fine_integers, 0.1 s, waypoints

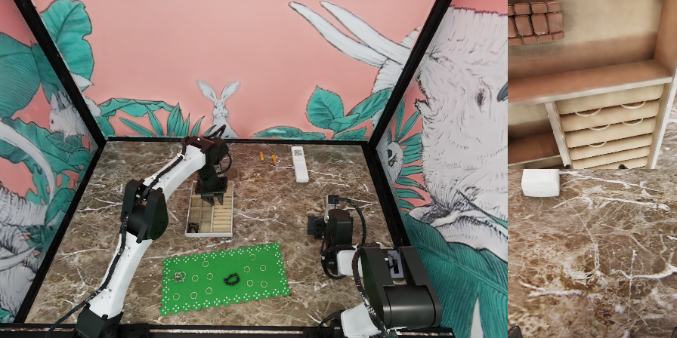R 356 -312 57, 83 -10 -55, -7 -99 8, 91. L 412 58 50, -16 -16 -97, -1 -99 17, 28. Camera -111 -60 884, 63 -1 -78, 1 -100 2
35578,-31236,5666,26776,-335,14338,9060,41181,5821,5047,29641,-424,-2361,2805

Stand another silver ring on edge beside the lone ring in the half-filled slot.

35587,-31232,5687,26769,-333,14348,9060,38563,1940,9029,30706,-1432,3522,2918
